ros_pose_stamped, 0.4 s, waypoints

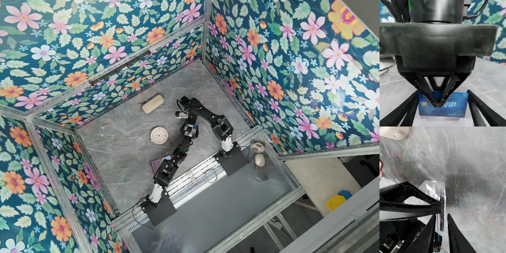R 310 -192 80, -21 26 -94, 63 -70 -33, 23. L 295 -188 83, 66 -73 -15, -74 -67 -1, 85. Camera 51 -19 1388, 18 -12 -98, -54 -84 0
right_pose: {position: {x: 0.3103, y: -0.1920, z: 0.0797}, orientation: {x: -0.921, y: -0.353, z: 0.051, w: 0.159}}
right_gripper: {position: 0.0234}
left_pose: {position: {x: 0.2950, y: -0.1878, z: 0.0831}, orientation: {x: 0.692, y: -0.313, z: 0.595, w: 0.261}}
left_gripper: {position: 0.0853}

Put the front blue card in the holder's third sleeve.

right_pose: {position: {x: 0.3084, y: -0.1940, z: 0.0912}, orientation: {x: -0.920, y: -0.353, z: 0.056, w: 0.160}}
left_pose: {position: {x: 0.2959, y: -0.1894, z: 0.0889}, orientation: {x: 0.691, y: -0.313, z: 0.596, w: 0.263}}
left_gripper: {position: 0.0811}
